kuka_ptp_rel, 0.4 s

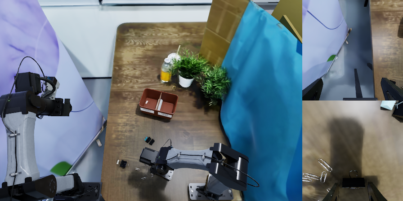R joints 70 92 46 -45 -1 94, 82 -83 18, -2 -1 -100, -41 -91 1, 46. L joints 12 77 97 -84 5 11, 274 352 312, 46 0 -89, 0 -100 0, 92. Camera -111 -20 965, 55 -1 -84, 0 -100 1

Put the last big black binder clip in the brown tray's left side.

R: PTP_REL {A1 -0.02, A2 -0.05, A3 0.09, A4 -0.05, A5 -0.05, A6 -0.04}
R: GRIP(0.5)
L: GRIP(92.2)
